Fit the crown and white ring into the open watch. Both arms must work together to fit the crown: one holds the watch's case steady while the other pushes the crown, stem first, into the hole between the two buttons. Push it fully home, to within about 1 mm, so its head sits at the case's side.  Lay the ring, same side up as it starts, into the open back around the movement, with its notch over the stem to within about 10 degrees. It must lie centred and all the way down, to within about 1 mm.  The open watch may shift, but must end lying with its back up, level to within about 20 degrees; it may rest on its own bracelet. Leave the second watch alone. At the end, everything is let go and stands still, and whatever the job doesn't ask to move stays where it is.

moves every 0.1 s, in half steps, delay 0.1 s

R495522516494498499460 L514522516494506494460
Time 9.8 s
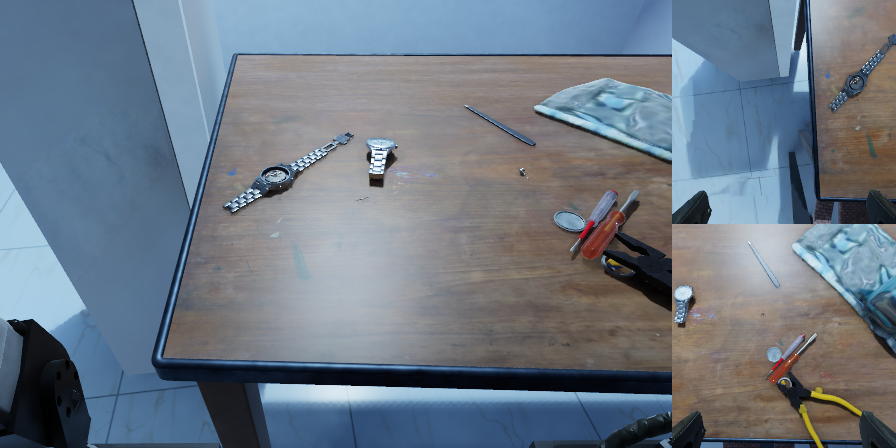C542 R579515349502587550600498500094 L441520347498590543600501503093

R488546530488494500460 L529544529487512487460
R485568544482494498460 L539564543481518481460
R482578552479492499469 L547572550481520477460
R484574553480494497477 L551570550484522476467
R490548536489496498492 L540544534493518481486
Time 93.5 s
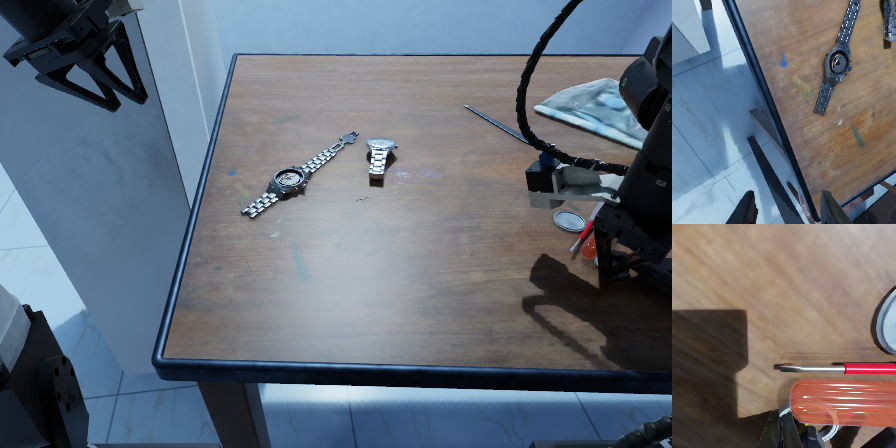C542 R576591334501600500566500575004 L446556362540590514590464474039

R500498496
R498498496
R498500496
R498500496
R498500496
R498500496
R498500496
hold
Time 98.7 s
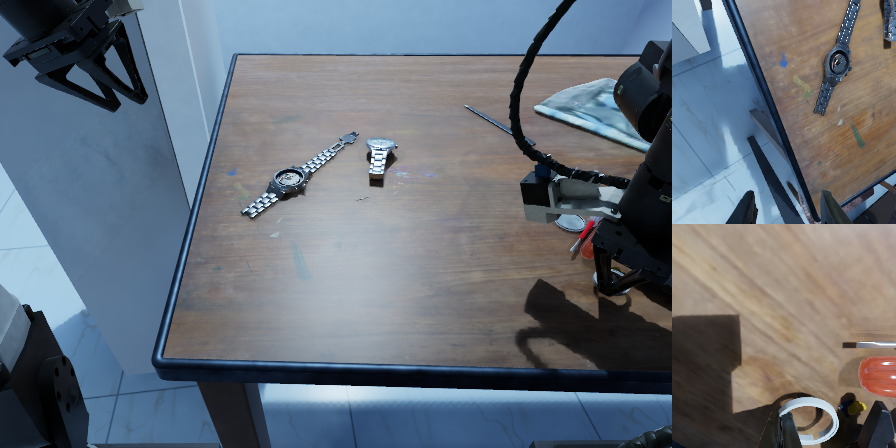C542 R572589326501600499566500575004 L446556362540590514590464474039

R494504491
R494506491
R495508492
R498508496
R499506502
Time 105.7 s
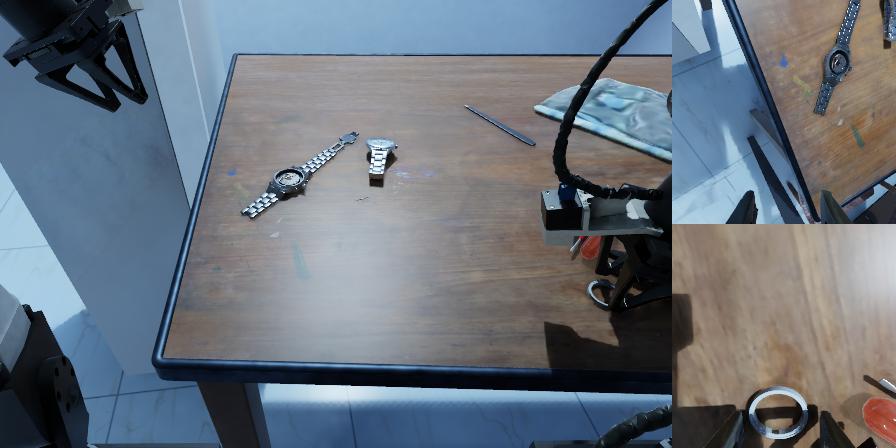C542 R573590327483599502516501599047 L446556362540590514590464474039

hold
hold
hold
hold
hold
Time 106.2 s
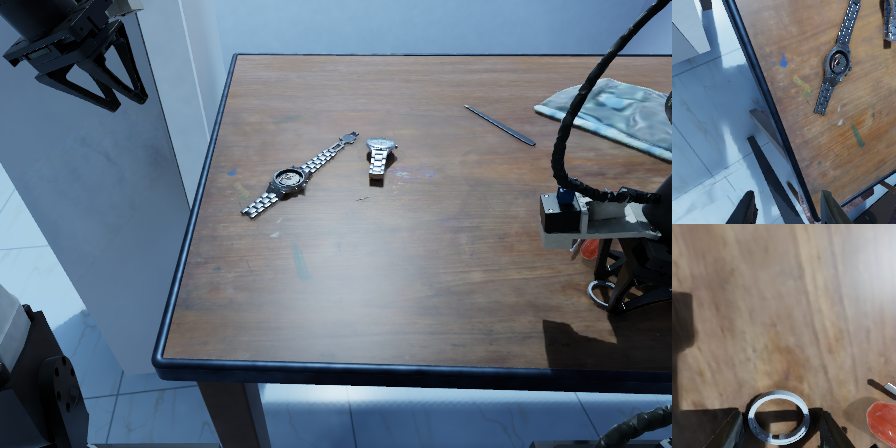C542 R573591327483599502516501599047 L446556362540590514590464474039

R499500497498500499478
R499500497500500500478
R501500498498502499487
R501500498500502500492
R501500498500500500492
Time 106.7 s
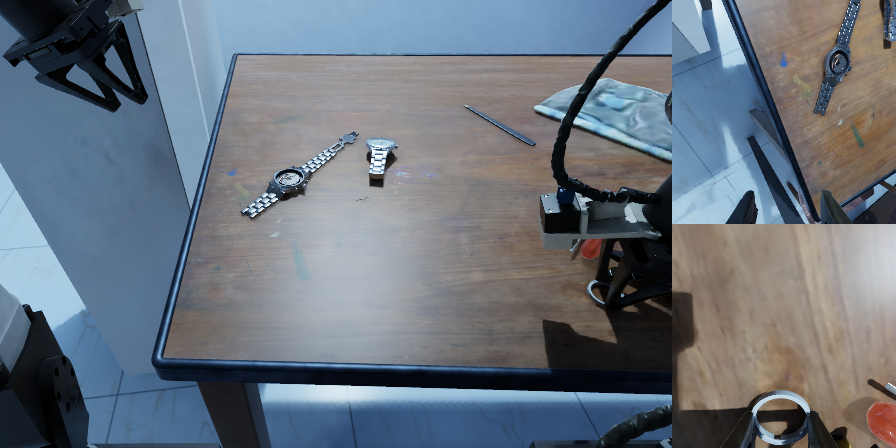C542 R573591327483599502516501599033 L446556362540590514590464474039

R501500498500500500492
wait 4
R499492497
R499484497
R499466497
R500448500
R472432523501504498490
R441420543502506497490
R420436550499508495490
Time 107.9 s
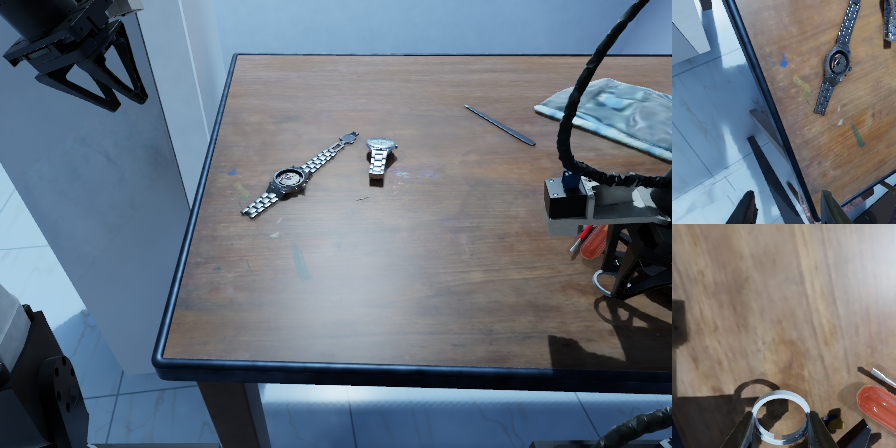C542 R571585328483599502516501599033 L446556362540590514590464474039

R421452545497516493490
R431470540494524494490
R433480544495526492490
R432480550498526492490
R431480556500524493490
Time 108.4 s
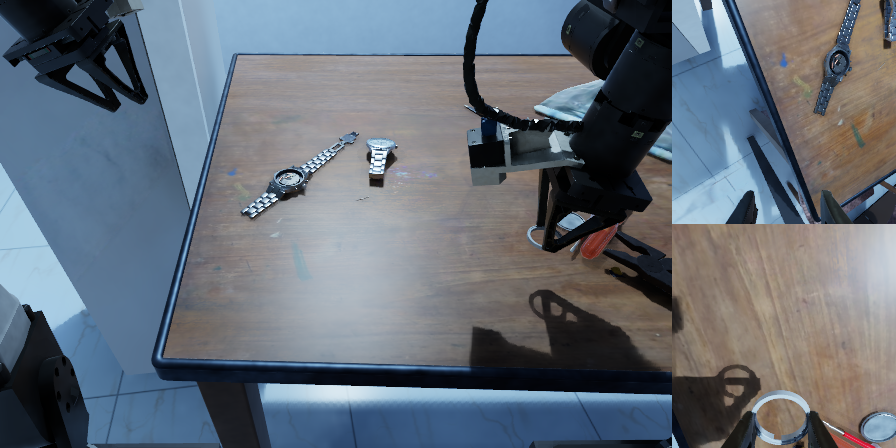C542 R554578336486599500518502598033 L446556362540590514590464474039

R430480558501522494490
R429482559502522492490
R428484557502522492490
R425486557502520492490
R425488557502520492490
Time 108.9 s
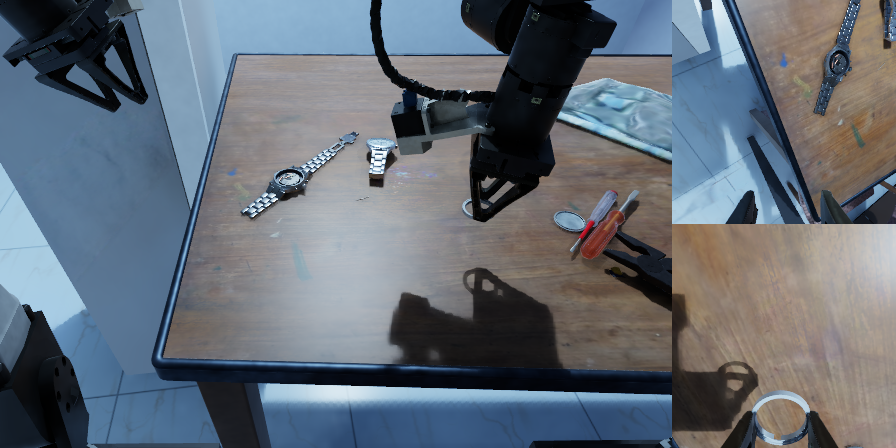C542 R539576345490599500526503597033 L446556362540590514590464474039

R426490556502520492490
R424492555503520495490
R424492555503520495490
R424494555501518494490
R423496554502518492490
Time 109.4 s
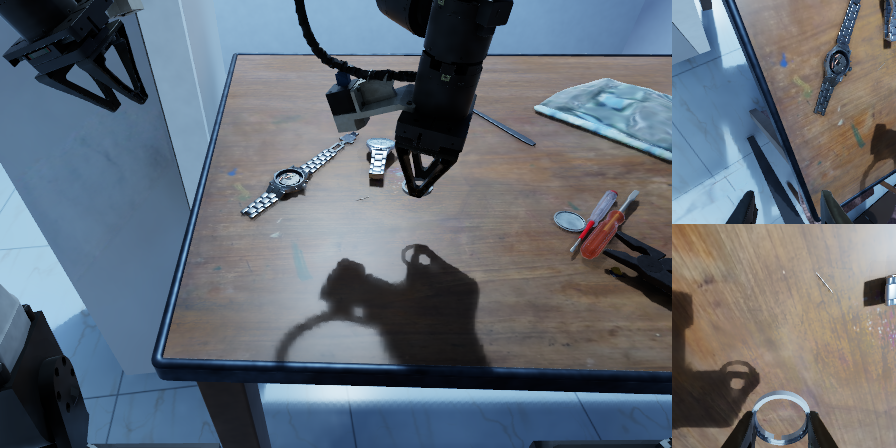C542 R524576354493600500534503594033 L446556362540590514590464474039

R422498551502516492490
R424500547502516492490
R424502547501516494490
R426506548500516493490
R427508547500516493490
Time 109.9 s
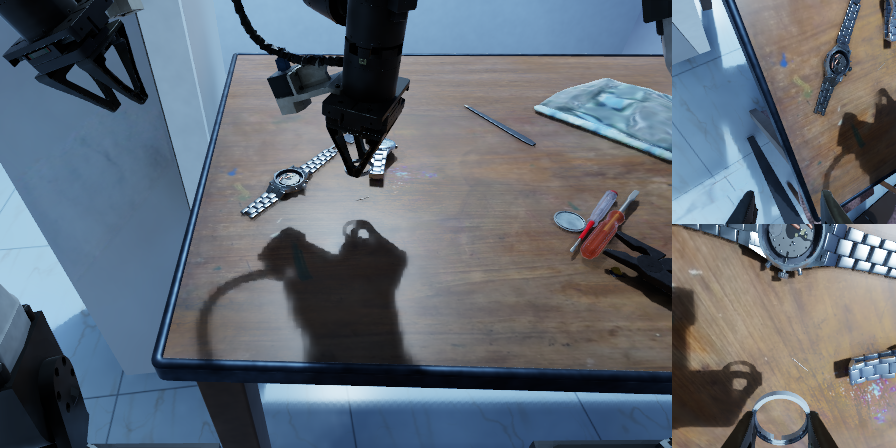C542 R507577364496600500541502591033 L446556362540590514590464474039

R430514542500512493490
R440516533500508493490
R452516525500506493490
R461514521500504496490
R471512517500504496490
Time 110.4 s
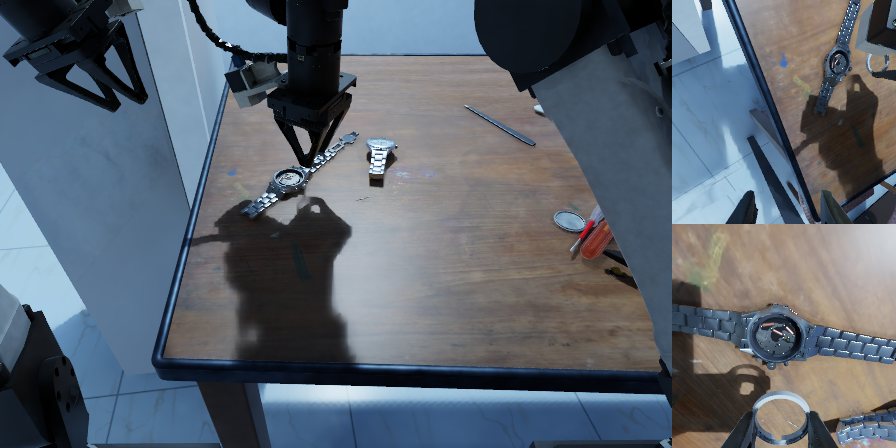C542 R494580372497600499545502589033 L446556362540590514590464474039

R481506512
R482508510
R484510507
R481514512
R479516511
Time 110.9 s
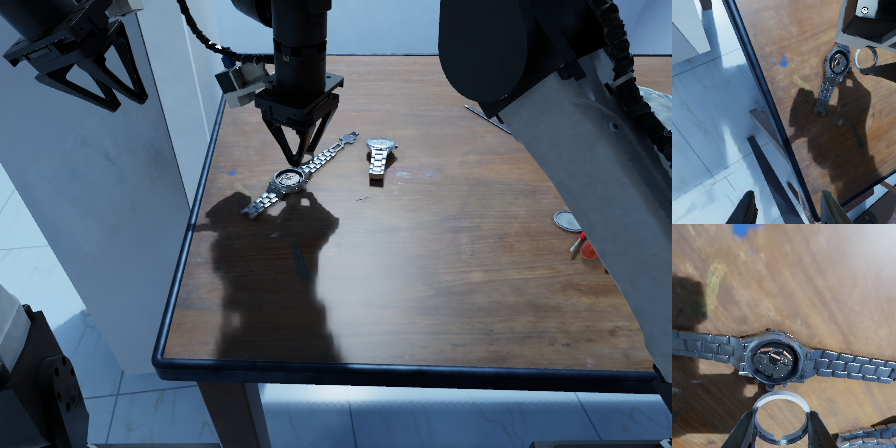C542 R491581374498600499546502589033 L446556362540590514590464474039

R481516512
R481514512
R483512508
R489508507
R491506504
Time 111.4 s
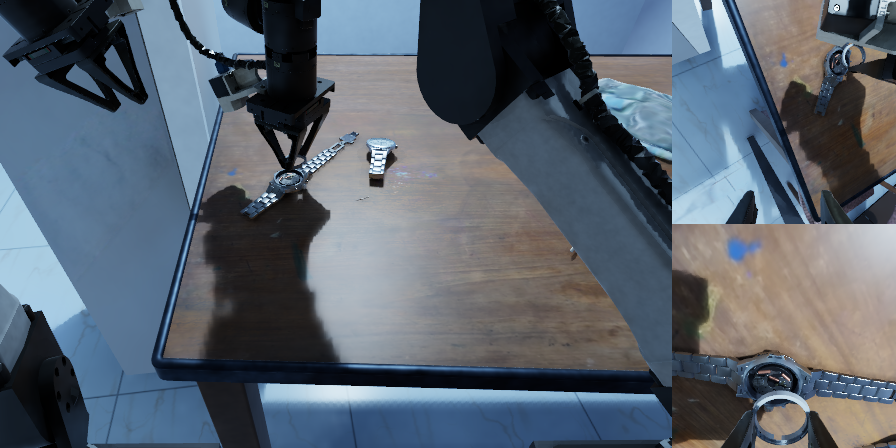C542 R488584375498600498546502589033 L446556362540590514590464474039

R492504505
R491504506
R491506506
R491506506
R492506505
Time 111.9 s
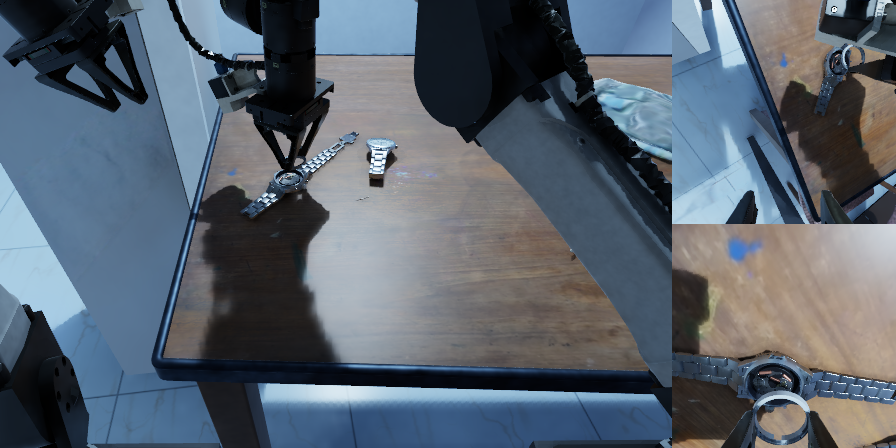C542 R488584375498600498546502589033 L446556362540590514590464474039

R495504504
R498500503
R500498504
R500498504
hold
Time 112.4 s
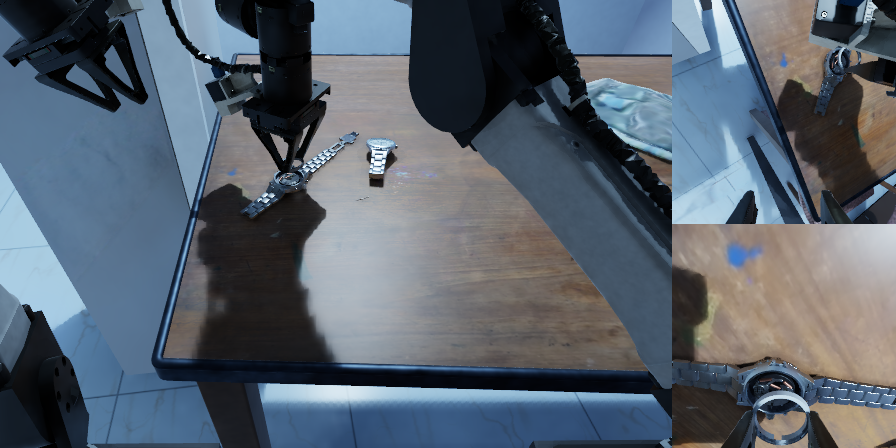C542 R487585375499600499546501589033 L446556362540590514590464474039

hold
hold
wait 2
R502504497
R502506492
R502510489
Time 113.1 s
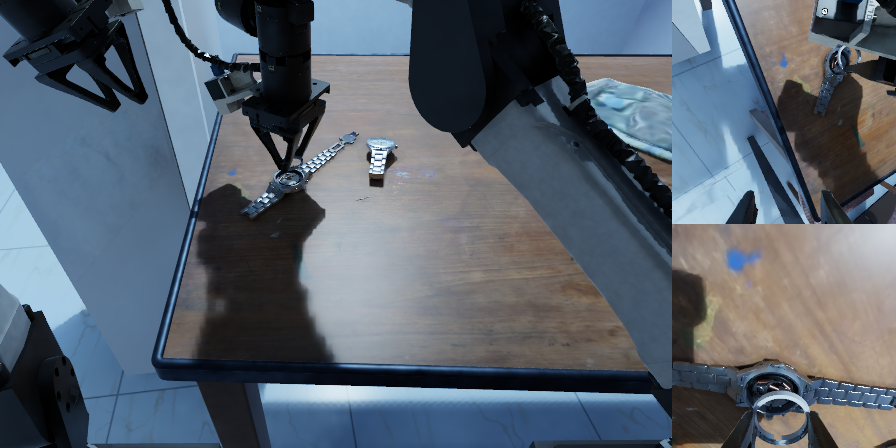C542 R487585375499600499546501589033 L446556362540590514590464474039

R499498490
R495488497505500503490
R495492497
R495494497
R495496497
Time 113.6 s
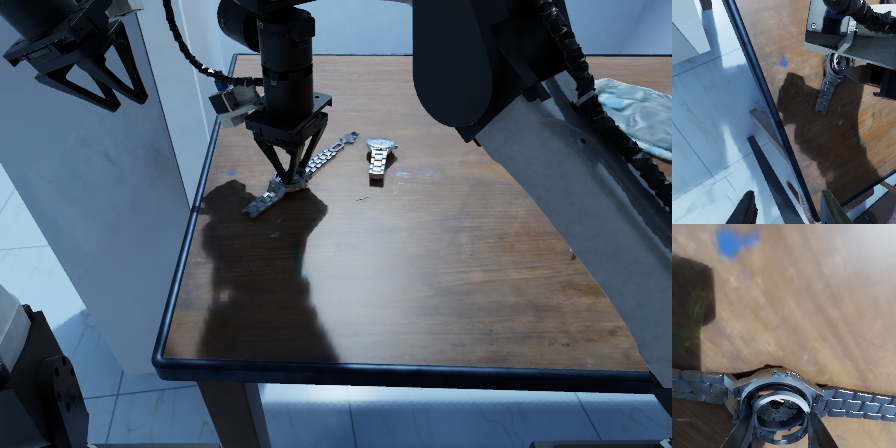C542 R488588374500600499547501589033 L446556362540590514590464474039

R495496497
R495496497
R496496495
R496496495
R495496497
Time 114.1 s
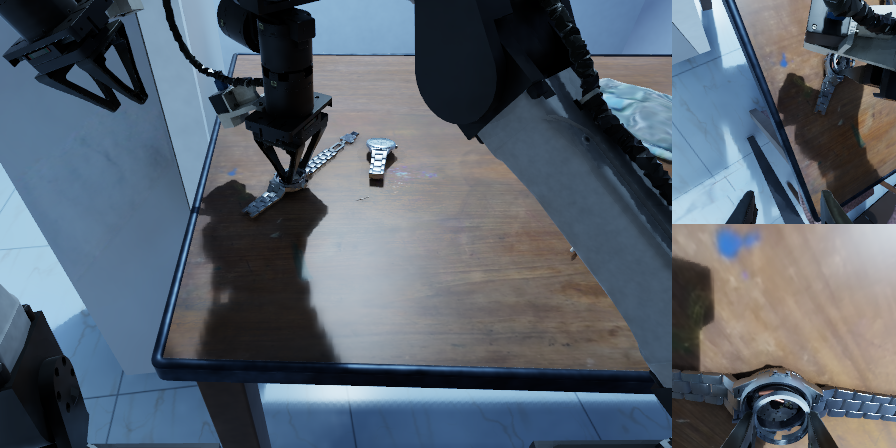C542 R488588374500600499547500589033 L446556362540590514590464474039

R497496498
R497496498
R497496498
R497496498
R497496498
